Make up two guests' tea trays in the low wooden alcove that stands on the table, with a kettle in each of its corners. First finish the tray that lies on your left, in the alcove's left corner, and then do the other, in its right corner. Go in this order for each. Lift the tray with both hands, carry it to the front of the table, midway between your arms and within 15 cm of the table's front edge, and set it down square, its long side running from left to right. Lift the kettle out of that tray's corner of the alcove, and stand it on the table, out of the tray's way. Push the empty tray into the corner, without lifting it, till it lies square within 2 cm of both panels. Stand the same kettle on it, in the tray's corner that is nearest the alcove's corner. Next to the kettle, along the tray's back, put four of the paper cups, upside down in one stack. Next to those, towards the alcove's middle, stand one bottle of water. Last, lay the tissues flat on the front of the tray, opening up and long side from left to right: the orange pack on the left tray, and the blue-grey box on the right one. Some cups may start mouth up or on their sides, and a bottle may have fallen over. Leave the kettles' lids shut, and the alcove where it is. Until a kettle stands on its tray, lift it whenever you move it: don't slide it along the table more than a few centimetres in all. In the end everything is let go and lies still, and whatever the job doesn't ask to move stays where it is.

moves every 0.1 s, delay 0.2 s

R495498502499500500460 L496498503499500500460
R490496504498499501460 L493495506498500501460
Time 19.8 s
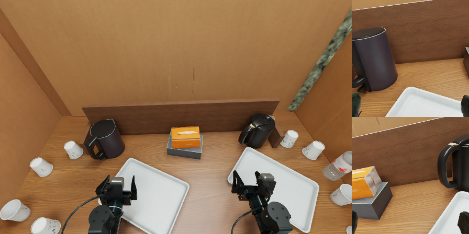C548 R566664328494507600598521505088 L445665327498512599599512501088

R486493506496499502478 L492494508495501502479
R485486507496500503500 L494489508495504502500
R484482507493501504500 L495486509495506503500
R485482508491501505500 L497488510494507503500
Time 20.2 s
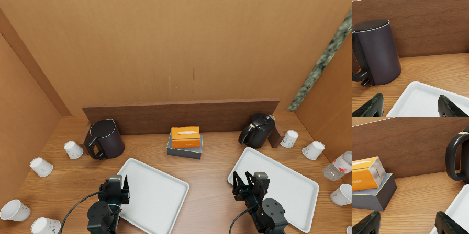C548 R561667330488515598597521508046 L441667329495519598599512503046

R482486507487501506500 L498492510492508503500
R477489506485500506500 L498494510492508503500
R471490503484500506500 L496496510491508503500
R468491501483500506500 L496498510490508503500
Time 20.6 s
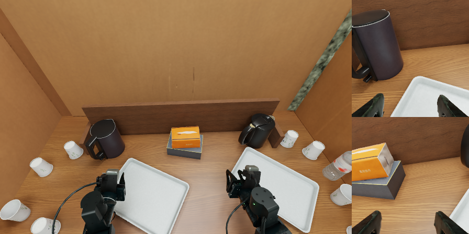C548 R554667331485530594597523508046 L438667331497529596599513499046

R467493499483502506500 L495497511490508503500
R466493497483503505500 L494497512490508504500
R466494496484505505500 L493498512489508504500
R466495495485506504500 L492499512489508504500
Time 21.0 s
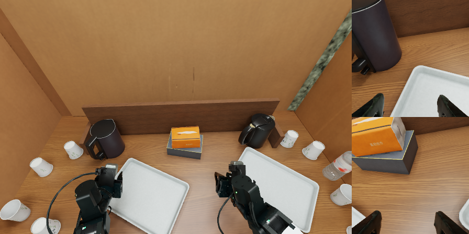C548 R541671328480557580597525507046 L435670334501545589599513492046

R466496495487508503500 L491499512489508504500
R466497494487508503500 L491500512489508504500
R466497493488510502500 L489501513489508504500
R466496493489511502500 L488503513488508504500
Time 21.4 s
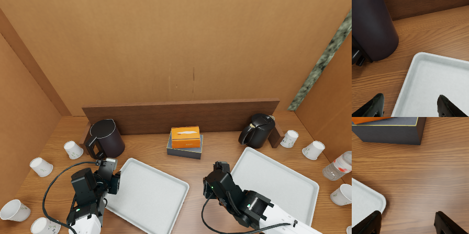C548 R531676324483573566598522501046 L433674336505560580598512485046

R465498492490512501500 L488503513488508504500
R466500491491513500500 L489504512488508503500
R466502488491514499500 L488505512487508503500
R465503487491515499500 L488507512486508504500
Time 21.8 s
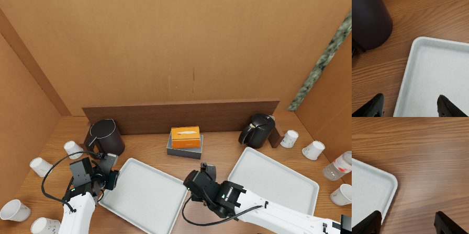C548 R519680318492586551599514491046 L430679339510576565596509474046

R465504485492517499500 L488508512486509504500
R466505484492519499500 L489509512486509504500
R467507483493520500500 L491511512486510504500
R468508483494520500500 L492511511486510504500
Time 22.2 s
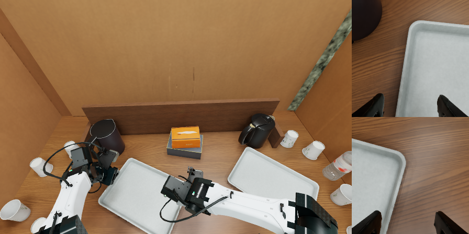C548 R511683313505591541598504480046 L428684340514586549594503467046

R476505489496516502500 L494507509491507504500
R480508493498514503500 L495508508494506503500
R484510495499512502500 L496510506495504502500
R485511496499509500500 L496511505495504501500
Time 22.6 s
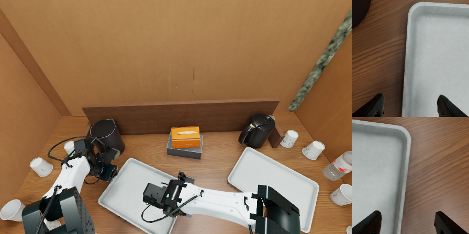C548 R504687308515594532593498463046 L426688342516593533592499460046

R490511497500506501500 L498510503497503501500
R492508499501504502500 L499507504
R495507499501502502500 L499507504
R496510499 L500509503
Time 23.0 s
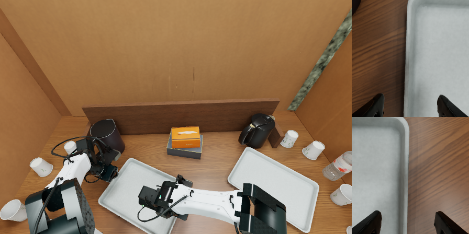C548 R502691306518594530590496457046 L425692342516595528591497458046

R499513498 L502511500
R501514498 L503513498
R502515497500501500500 L503513498
R501511497 L503511498
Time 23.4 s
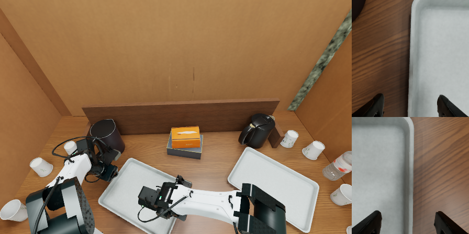C548 R501693307516594530590498456046 L424693343515594530591499458046

R502508497 L503508498
R500505498 L503507499
R499504499 L502506499
R499504499 L502506499
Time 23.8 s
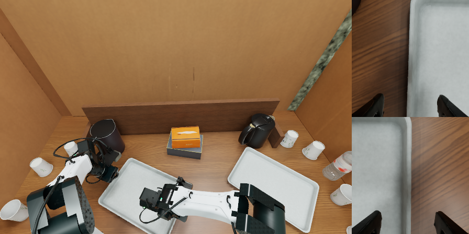C548 R501695306516594530590499456046 L424695343515594530591499458046

R499504499 L503506499
R500504498 L502505499
R500503499 L502503499
R501502499
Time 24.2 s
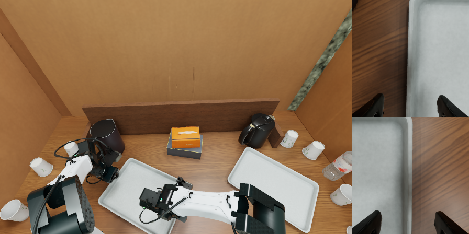C548 R501695306516594530590499456046 L425696342516595529590498457046

hold
hold
hold
hold
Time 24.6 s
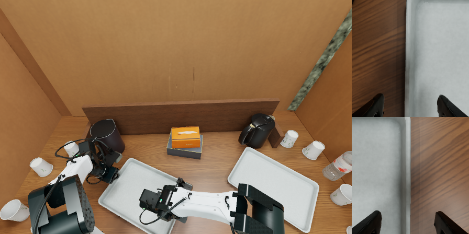C548 R501696306516594530590499456046 L425696342516595528590498457046

R503513499500500498500 L502514497499500500500
R506527497499500496500 L503528494497501499500
R508533497499501495500 L504534491496501498500
R507530498499501497500 L503530493497501499500
R503521499 L501521497
R502516500 L500517498
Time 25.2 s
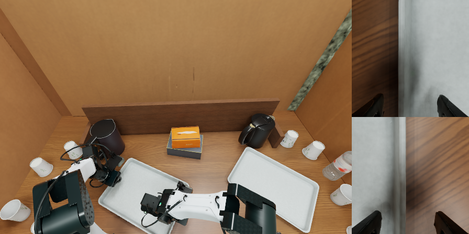C548 R502704305519594529589496455046 L426705341516595527590497456046

R498504501501500501500 L498505502501499500500
R494496503501499502500 L497495506502499501500
R495496503 L497496504
R496497502 L497496504
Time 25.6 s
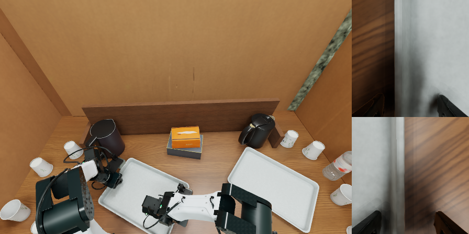C548 R502708305518594530589497455046 L426708342516595528590498456046

R496497502500499501462 L497496504501499501461
R496497502500499501462 L497496504501499501461
R498497501500499501483 L496496504501499501484
R500497501500499500493 L497497503501499501493
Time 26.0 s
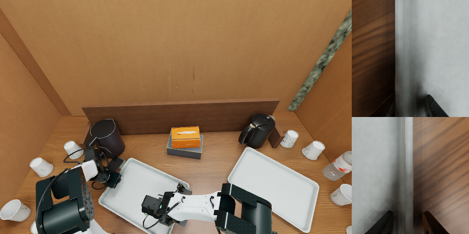C548 R501708306516594531589500454015 L426708342516595528590498456015

R500497501500499500493 L497497503501499501493
R500497501500499500493 L497497503501499501493
R496481502500499501490 L495480506503500502490
R492464503501499503490 L494463510505500503490
R493453506502498504490 L492450510506499503490
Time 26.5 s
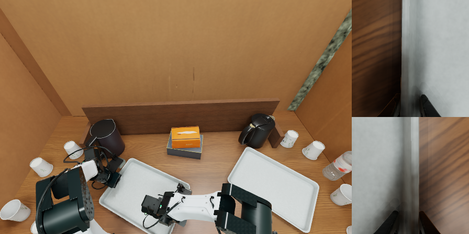C548 R501708306516594530589500454015 L426708342516595528590497456015

R494449511504498505490 L490442509507497504490
R509460511503494502490 L500455499506495503490
R524471510502491499490 L512470488503494502490
R522482508501493499490 L511481489503495502490
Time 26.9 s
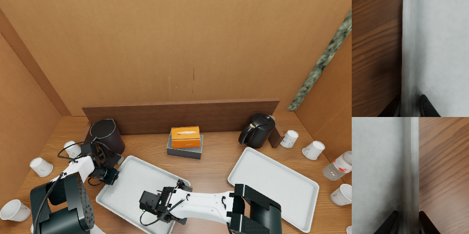C548 R501695306516594529590499455015 L426696340517595526591496458014

R527490506501492500490 L516489487503494502490
R530496507501491501490 L519493486504492503490
R537497508501489501490 L525494482504491503490
R539497508501488501490 L526495481504490503490
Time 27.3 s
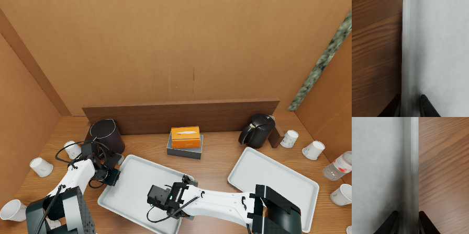C548 R510692307513594531593499463015 L432693336515595528594496465014

R540499508501488500490 L526496480504489503490
R539499508500487500490 L526497479503489504490
R538500508500487500490 L525498478502489504490
R536500508501487500490 L524499477501489504490
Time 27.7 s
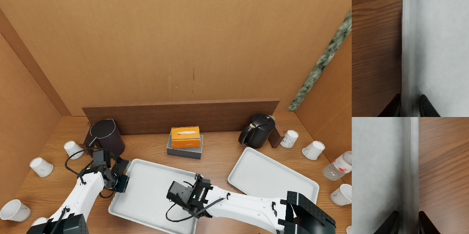C548 R523692309510594532596499473015 L443693328512595530597495476014

R533501507501488500490 L521500477501489504490
R531501506501488500490 L519501478501489504490
R528501507501488500490 L517501480501490505490
R526500507501489500490 L515501481501490505490
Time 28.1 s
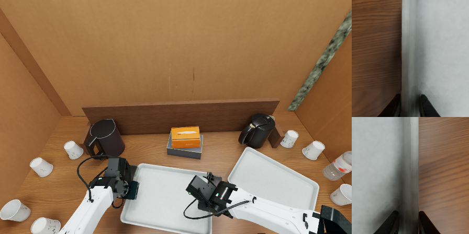C548 R534693310506594532598500482015 L452693322509595531599495484014

R524501507502489499490 L513503482502490505490
R522502507502489499490 L512504483502490505490
R520508507502489499490 L509511485502490506490
R517513507502489499490 L507517487501490506490
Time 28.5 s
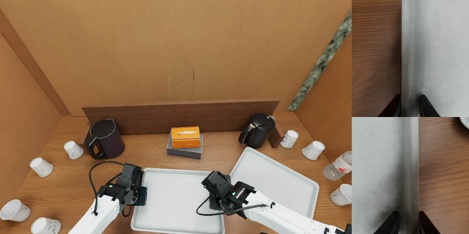C548 R544694311502595532600500492015 L461694315506595531600495494014

R511522504500492498490 L499525490500493506490
R506525501499494497490 L493528493500495507490
R504526499498495497490 L489527494499496507490
R504518498498496497490 L488518496499498508490
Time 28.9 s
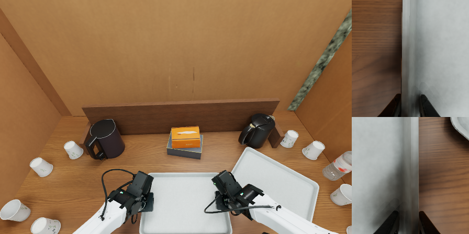C548 R548699313500595532600501497015 L465699312504595530600495500014

R504515499500497497490 L488515498501499508490
R504514501501497497490 L488515500502499507490
R504514500501497497490 L488516500502499507490
R504512500501497497490 L488513500502499507490
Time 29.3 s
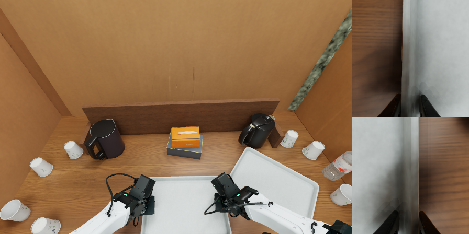C548 R548706312500596529600501499015 L465706310504596528600496502014

R501505502502497498490 L489505502503499507490
R497498503502497499490 L490498504503499506490
R498498502502497499540 L490498503502499506540
R498498502502497499540 L490498503502499505540
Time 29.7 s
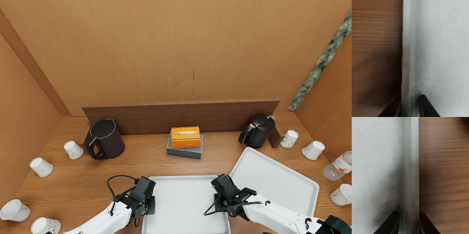C548 R548707313500595532600500499015 L465708312504595531600495502014

R498498502501498499525 L492498502502499504525
R499498502 L495499501
R499498503 L496499500
R499498503 L497499500
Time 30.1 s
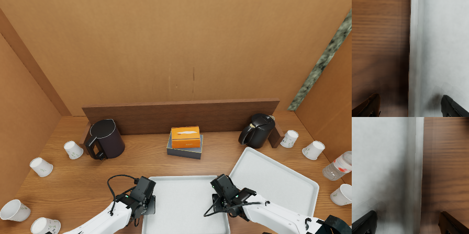C548 R548707313500595531600499502054 L464707312500595532600499502053

R499498503 L498499499
R499498503
R499498503
R498498503
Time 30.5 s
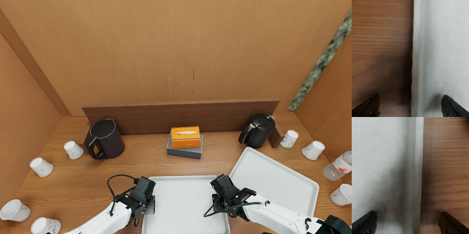C548 R548707313501595532600499502054 L463707313499594533600500502053

R498498503
R498498503
R498498503
R499498502
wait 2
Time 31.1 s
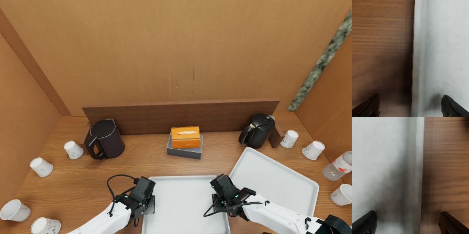C548 R548707313501595532600498502054 L463707313499594533600500502053

hold
R497488505503501502500 L502487503502500499500
R494477508505501504500 L503473507504500498500
R496471507504501503500 L506463511506500498500
R498471503503500502500 L508459514507499498500
R501474500 L500465515508496501500
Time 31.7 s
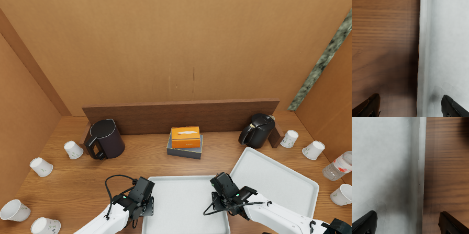C548 R547701315499594535600501502054 L462702311499594533600500502053

R503474500 L494469518510493503500
R508472503 L484472525514487505500
R512471504 L476474531516483507500
R517472506 L471481532516481510488
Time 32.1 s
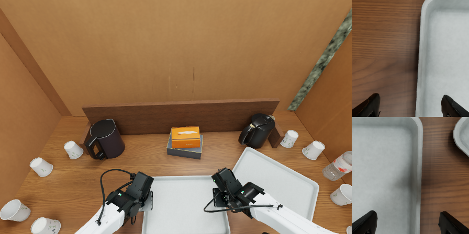C548 R547694315499593535600501502054 L461694314496592538600503505053

R518473506 L467486532516480512488
R518476505499497501500 L465490528514480513493
R517478504498495500500 L463491526513480514500
R517478504498495501500 L462491524513480514500
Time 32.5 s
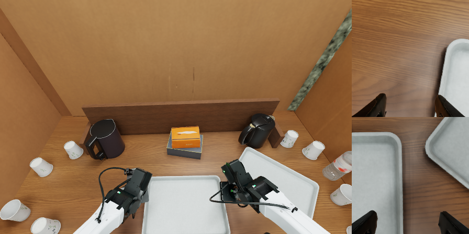C548 R555684318501593536600500497054 L453690324478583551596511524042

R517477505499494501500 L461491523514480514500
R516481503498494501500 L462490521514480514500
R515485501497494501500 L462491519513481515500
R508493499497494501500 L464490518512482514500
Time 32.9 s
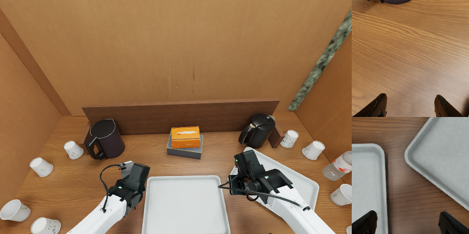C548 R562676320503593535600499496054 L443687333459571558589516543041

R501498498497494501500 L465489517512483514500
R497501497497495502500 L468488517511484513500
R497501497498496502500 L470488517511484512500
R498501497498497502500 L471488517510485511500
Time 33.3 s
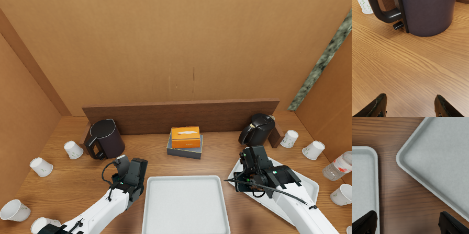C548 R565674321502594534600498499054 L435684340444557560579517558041

R498501496498498502500 L473486518510486511500
R498501497 L474485517510487510500
R498500499 L476485517509487510500
L477487516508488510500
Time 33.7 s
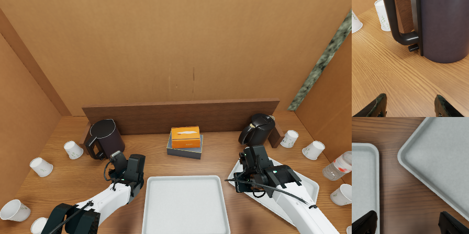C548 R565674320501594533600499501054 L428681345431544557569515571041

L478488516508488509500
L478490513506488509500
L479491513506489508500
L479492512506489508500
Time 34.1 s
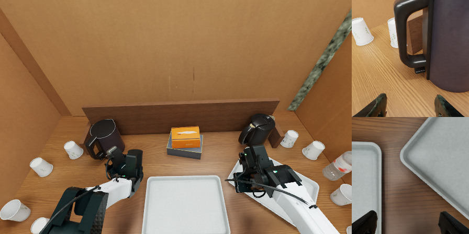C548 R564674320500594533600500502054 L421678351422532553559512580041

L480493511505490507500
L479496512503492506500
L479498513502494505500
L482500511500496504500
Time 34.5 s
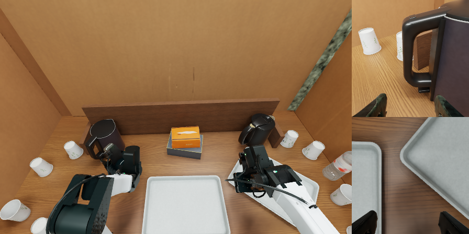C548 R564674320500595533600500502054 L415676355414521547550507587041

L485502509498498503500
L487502508
L488502509
L489503510
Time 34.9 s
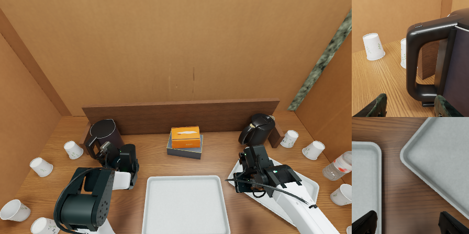C548 R564674320500595533600500502054 L410676356412518544546508589041

L490503511
L490503511
L491503512
L494503511
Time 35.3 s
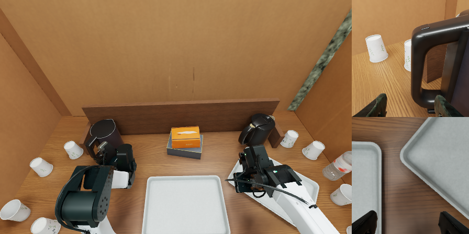C548 R564674320500595533600500502054 L407677356411518543545509589041

L497502510
L498501510
L498501509
L498501509
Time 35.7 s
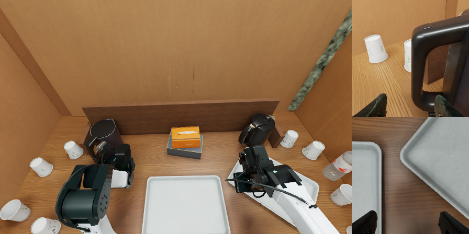C548 R564674320500595533600500502054 L406677357411518543545510589041

L498501508
L499501507
L500500504
L500500502
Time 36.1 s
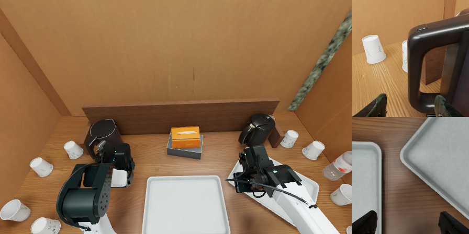C548 R564674320500595533600500502054 L406677359412518544546509588041

hold
hold
hold
L489502505
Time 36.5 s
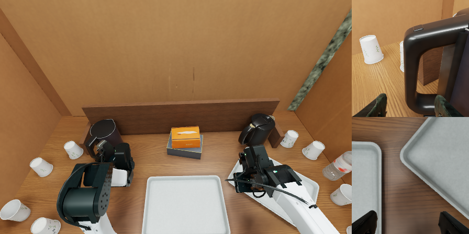C548 R564674320500595533600500502054 L406677359412518544547509588041

L479505510
L472507513
L473509514
L478507514
L482506513
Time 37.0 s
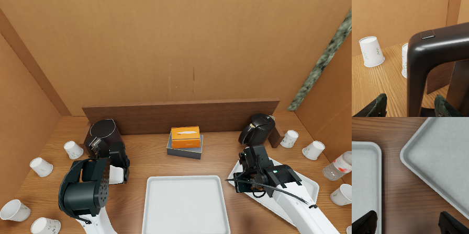C548 R564674320500595533600500502054 L397679362411517542544508590041

L492503508
L499500503
L503499501
L503499501
